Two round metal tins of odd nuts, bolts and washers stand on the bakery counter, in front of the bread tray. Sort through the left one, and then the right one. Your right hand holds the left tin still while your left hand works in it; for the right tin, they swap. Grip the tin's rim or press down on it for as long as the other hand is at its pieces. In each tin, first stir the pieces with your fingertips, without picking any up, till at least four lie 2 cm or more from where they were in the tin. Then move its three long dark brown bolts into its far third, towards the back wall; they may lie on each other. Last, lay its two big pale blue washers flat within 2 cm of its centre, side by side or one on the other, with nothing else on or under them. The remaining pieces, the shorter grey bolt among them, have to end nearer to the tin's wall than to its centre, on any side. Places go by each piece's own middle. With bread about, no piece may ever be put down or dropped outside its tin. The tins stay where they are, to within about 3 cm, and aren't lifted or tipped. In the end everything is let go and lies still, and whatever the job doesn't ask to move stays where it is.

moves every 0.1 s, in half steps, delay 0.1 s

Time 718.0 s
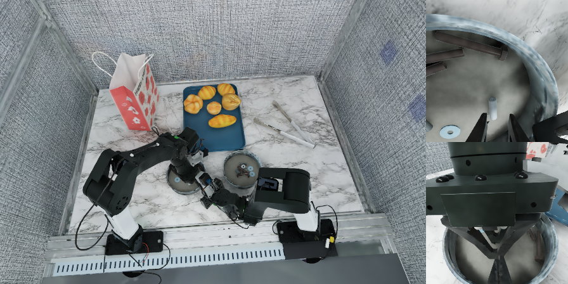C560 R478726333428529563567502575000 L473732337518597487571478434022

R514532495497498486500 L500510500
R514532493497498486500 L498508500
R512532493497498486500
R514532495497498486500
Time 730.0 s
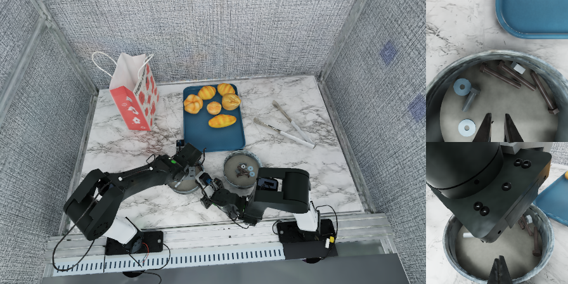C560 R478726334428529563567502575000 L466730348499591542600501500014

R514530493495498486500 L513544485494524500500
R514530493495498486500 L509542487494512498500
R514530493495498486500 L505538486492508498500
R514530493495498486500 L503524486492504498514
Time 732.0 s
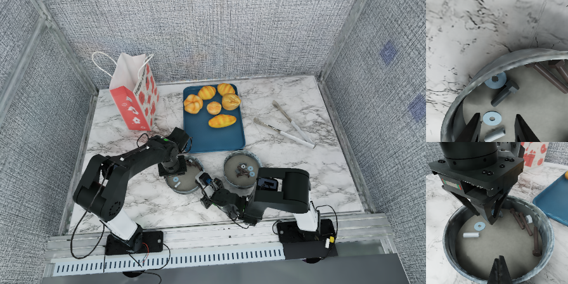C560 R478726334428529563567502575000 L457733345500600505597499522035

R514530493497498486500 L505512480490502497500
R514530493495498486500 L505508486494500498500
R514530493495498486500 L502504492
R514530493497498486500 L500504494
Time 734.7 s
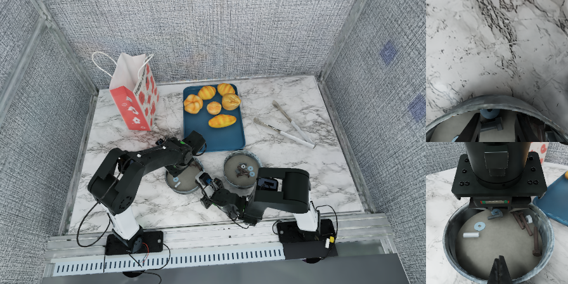C560 R478726334428529563567502575000 L455733355471592527567499574035

R514532493495498486500 L487496509504498504500
R514530493495498486500 L492496505
R514530493495498486500 L496498504
R514530493495498486500 L496498504
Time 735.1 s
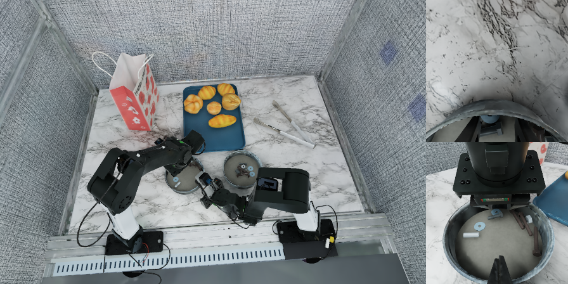C560 R478726334428529563567502575000 L454732355470591528567499574035

R514530493497498486500 L496498502
R514530495495498486500 L496498502
R514530495495498486500 L496498502
R514532495495498486500 L496498502
R514530493495498486500 L496498502
R513530491497498486500 L496498502
R514530493495498486500 L496498502
R514530493495498486500 L498498502
R514530495495498486500 L498498502
R514530493495498486500 L498498502
R514530493495498486500 L498498502
R514532493495498486500 L498498502
R514530493495498486500
R514530493495498486500 L498498502
R514532493495498486500
R514530495495498486500 L494488500
R514530495495498486500 L492480498
R514530493497498486500 L494486500
R514532493495498486500 L498492504
R514530493495498486500 L498492504
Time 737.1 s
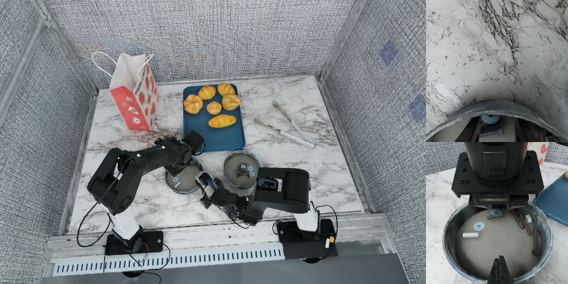C560 R478726334428529563566502575000 L454732355469591528567500574035

R514530495497498486500 L498492504
R514532493495498486500 L498492504
R514530493495498486500 L498490504
R514530493497498486500 L498490504
R514530493497498486500 L498492504
R514530495495498486500 L498492504
R514530495495500486500 L498492504
R514530495497498486500 L498492504
R514530493497498486500 L502494502
R516530495497500488500 L502496500
R516530493497500486500
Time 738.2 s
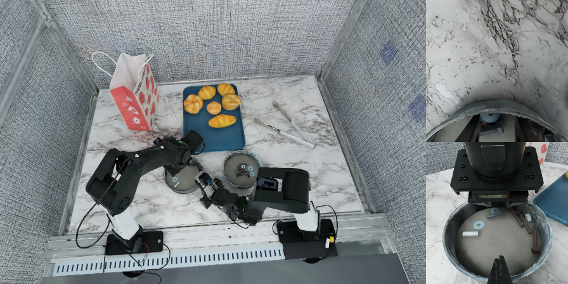C560 R478726334428529563566502575000 L453732355469591528567499575035

R516530495497500486500
R516530495497500488500
R516530495497500488500
R516530495497500488500
R516530495497500488500 L500514496498500502500
R516530495497500488500 L498526492494500504500
R516530495497500488500 L497532490492500505500
R516530495497500486500 L495538488488500507500
R516530495497500486500 L493544486485502509500
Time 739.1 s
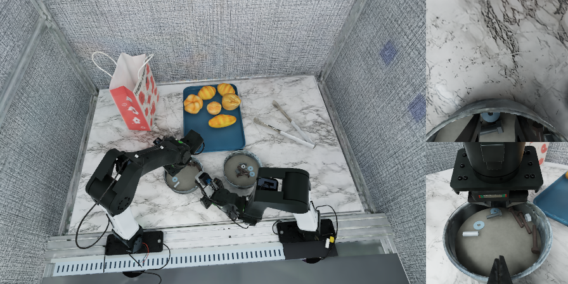C560 R478726334428529563566502575000 L453732355469591528567499575035

R516530495497500486500 L491548481483502511500
R516530495497500488500 L495542484486500507479
R516530495497500486500 L495534484488500505479
R516530495497500488500 L499530484488500503488
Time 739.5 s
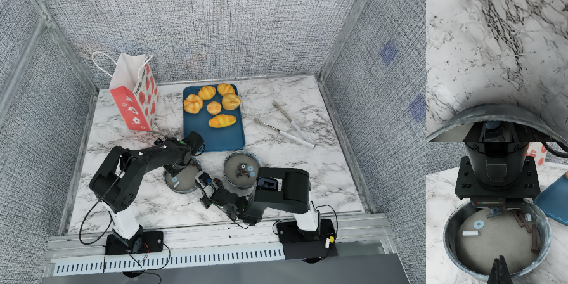C560 R478726334428529563566502575000 L452734356466590527566502575020

R516530495497500488500 L503528482488502501500
R516530495497500486500 L503528482488502501500
R516530495497500486500 L503528482488502501500
R516530495497500488500 L503526484488502501500
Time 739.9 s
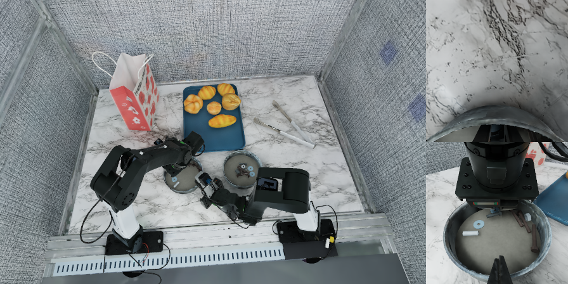C560 R478726334428529563566502575000 L452735355465590527566504575014

R516530495497500488500 L503520484490502499500
R516530495497500486500 L503520484490502499500
R516530495497500488500 L503518484490502499500
R516530495497500488500 L503502490490502501521
R516530495497500488500 L500486496488502501521
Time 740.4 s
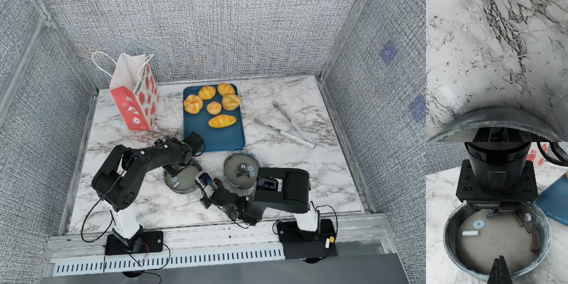C560 R478726334428529563566502575000 L452735356465590526566504575019

R516530495497500486500 L505474490488500501512
R516530495497500488500 L509462485492498502500
R516530495497500488500 L524448469496496498500
R516530495497500488500 L539436452502496494500
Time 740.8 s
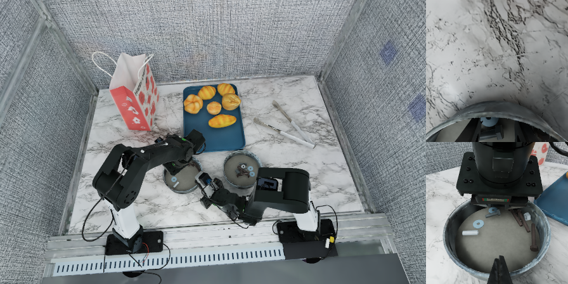C560 R478726333428529563566503575000 L452733355464590523566508575034

R516530495497500488500 L560442444507500488500
R516530495497500488500 L578454443511506483500
R516530495497500488500 L558472462507502484500
R516530495497500486500 L534486474503500488500
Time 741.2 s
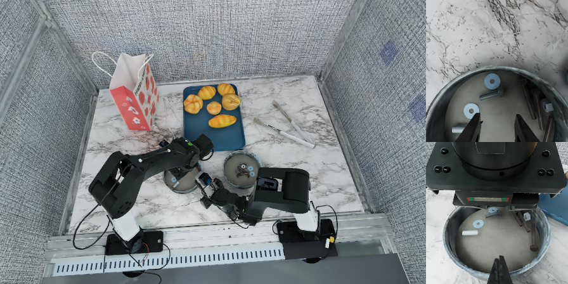C560 R478726333428529563566503575000 L460726349466590527568503573034

R516530495497500488500 L513492483498496492500
R516530495497500488500 L509492485496496492500
R516530495497500488500 L509492487496498494500
R516530495497500488500 L511492487496500494500
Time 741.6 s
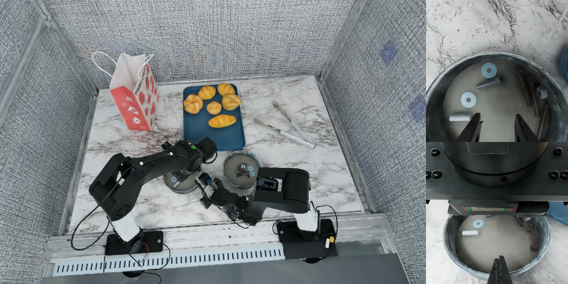C560 R478726333428529563566503575000 L462726347467590528568502574034

R516530495497500486500 L511492489498500492500
R516530495497500488500 L511494491498500492500
R516530495497500488500 L508496493498500494500
R516530495497500488500 L504502494
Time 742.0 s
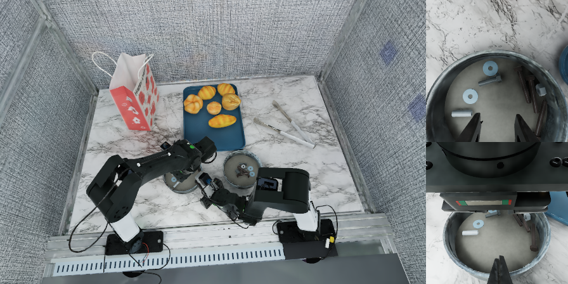C560 R478726333428529563566503575000 L462725347469591528567500574034

R516530495497500488500 L502504496
R516530495497500488500 L502504498
R516530495497500488500
R516530495497500488500
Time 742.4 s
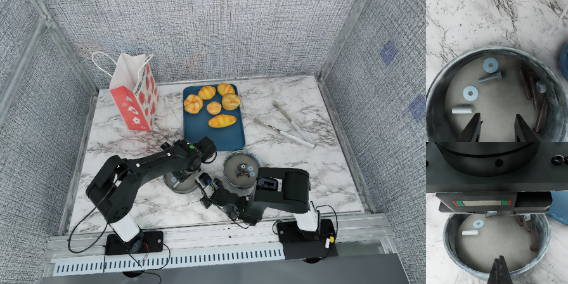C560 R478726333428529563566503575000 L463725346470591527567500574034

R516530495497500488500
R516530495497500488500
R516530495497500488500 L473514520506494504494
R516530495497500488500 L445526543509486509494
R516530495497500488500 L433536552513480509500
R516530495497500488500 L430540560515478511500
R516530495497500488500 L453538543511488509500
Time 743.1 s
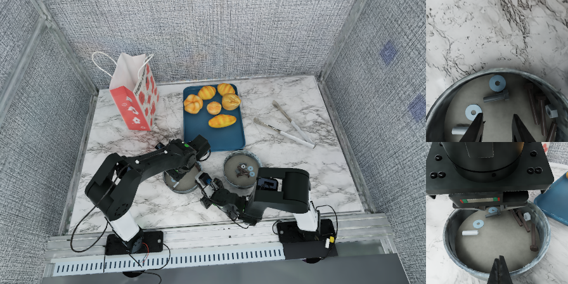C560 R478726333428529563566503575000 L455729349466590526561500580029

R516530495497500488500 L472532530508496506500
R516530495497500488500 L489516523508502502500
R516530495497500488500 L497504522508502500500
R516530495497500488500 L497500520506502500500
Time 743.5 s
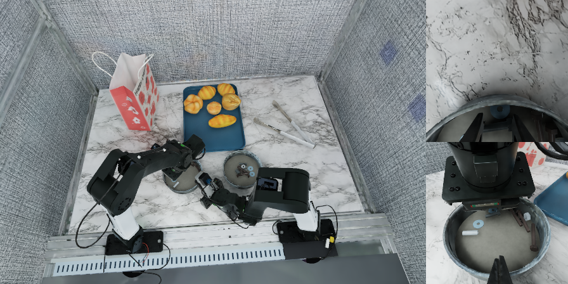C560 R478726333428529563566503575000 L452733352464590527558499582029

R516530495497500488500 L495500516
R516530495497500488500 L495500514
R516530495497500488500 L495500512
R516530495497500488500 L493500512
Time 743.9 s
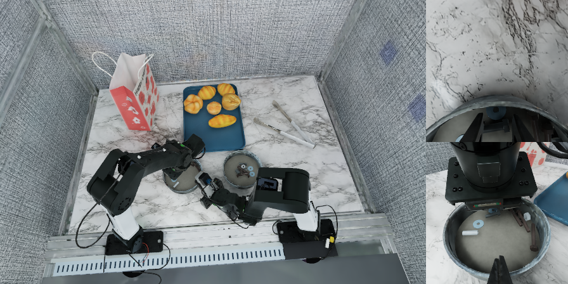C560 R478726333428529563566503575000 L452733352465590528558497581029

R516530495497500488500 L493500512
R516530495497500488500 L493500510
R516530495497500488500 L496500508
R516530495497500488500 L498500504
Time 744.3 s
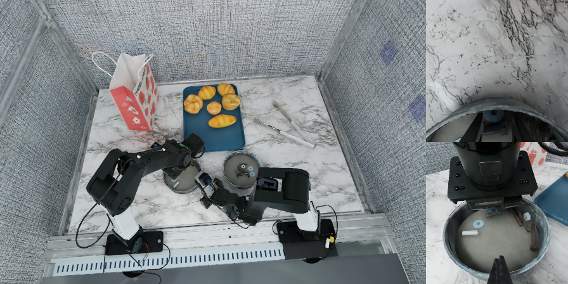C560 R478726333428529563566503575000 L451733354465589529558497581029

R516530495497500488500
R516530495497500488500
R516530495497500486500
R516530495497500488500
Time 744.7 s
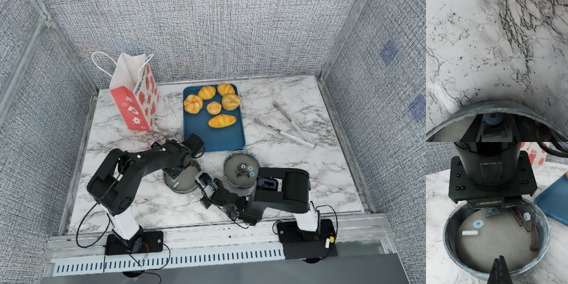C560 R478726333428529563566503575000 L451733354464589529558497581029

R516530495497500488500
R516530495497500488500
R516530495497500488500 L500490504
R516530495497500488500 L498480508502500498500
R516530495497500488500 L496488506
R516530495497500488500 L496498502502500500500
R516530495497500488500
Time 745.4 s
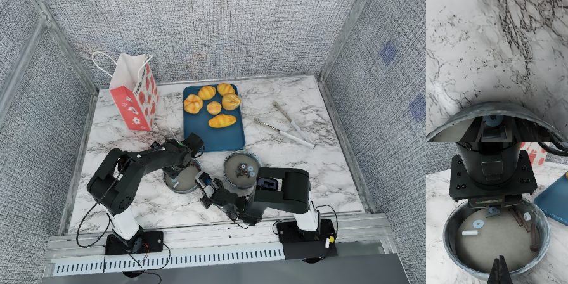C560 R478726333428529563566503575000 L451733354464589529558497581029

R516530495497500486500
R516530495497500488500
R516530495497500488500
R516530495497500488500
R516530495497500488500 L498496500
R516530495497500488500 L498496500
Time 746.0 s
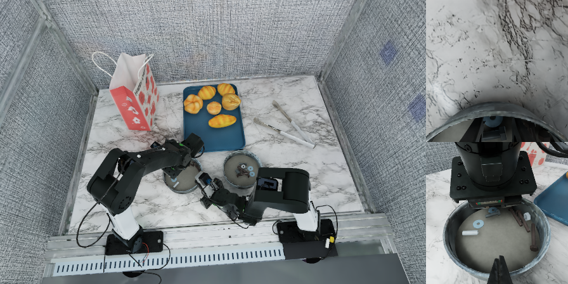C560 R478726333428529563566503575000 L451733354464589529558497581029

R516530495497500488500 L498496500
R516530495497500488500 L498496500
R516530495497500488500 L498496500
R516530495497500488500 L498496500
R516530495497500488500 L498496500
R516530495497500488500 L498496500
R516530495497500488500 L498496500
R516530495497500488500 L498496500
R516530495497500488500 L498496500
R516530495497500488500 L498496500
R516530495497500488500
R516530495497500488500
R516530495497500488500
R516530495497500488500 L496506498496500502500
R516530495497500488500 L496512496496500504500
R516530495497500486500 L494518494494500506500
R516530495497500488500 L493524492492500507500
R516530495497500488500 L491530489488500507500
R516530495497500488500 L489538487485498509500
R516530495497500486500 L491536489487498509485
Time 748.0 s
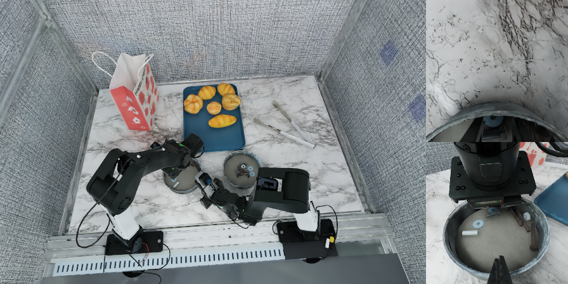C560 R478726333428529563566503575000 L451733354464589529558497581029

R516530495497500486500 L491530489490500507485
R516530495497500486500 L494522494492500505492
R516530495497500486500 L496520496494500504500
R516530495497500488500 L498520496494500504500
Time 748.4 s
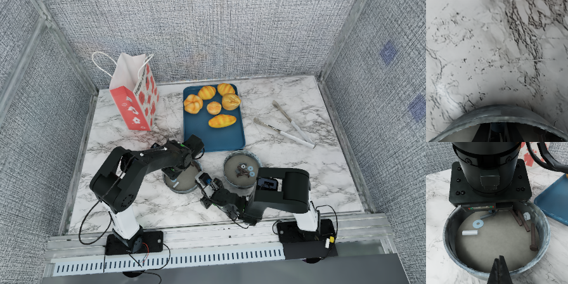C560 R478726333428529563566503575000 L450735353462588527558501581015

R516530495497500486500 L496520496494500504500
R516530495497500486500 L498518496494500502500
R516530495497500486500 L496518496494500502500
R516530495497500486500 L498518496494500502500
R516530495497500488500 L498518496494500502500
R516530495497500488500 L496500498494500504514
R516530495497500486500 L496484498492498504514
R516530495497500486500 L501474488492498505509
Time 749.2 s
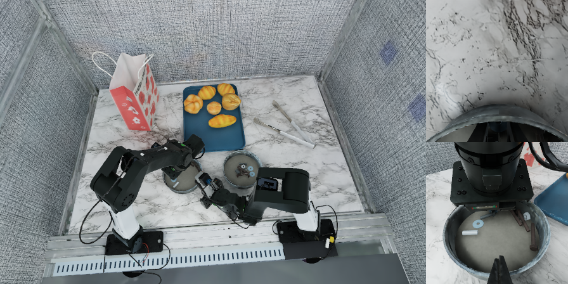C560 R478726333428529563566503575000 L450735353462589526558501581024

R516530495497500486500 L503466480492496504500
R516530495497500486500 L520456471496494502500
R516530495497500488500 L534444464498494498500
R516530495497500488500 L558448464504498492500
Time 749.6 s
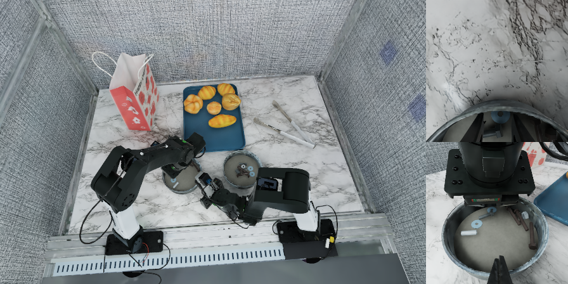C560 R478726333428529563566503575000 L450731351458588522557506582029

R516530495497500486500 L576460463509502487500
R516530495497500486500 L560476472507500486500
R516530495497500488500 L537486482503498488500
R516530495497500486500 L522488493501496488500
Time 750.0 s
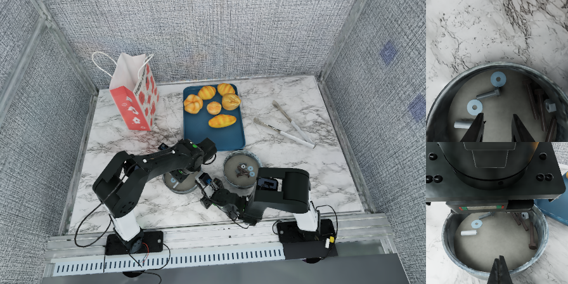C560 R478726333428529563566503575000 L458726347459587526560504580029

R516530495497500486500 L518490497501496488500
R516530495497500486500 L520490499501496488500
R516530495497500488500 L520490499501496488500
R516530495497500488500 L518492497501498488500
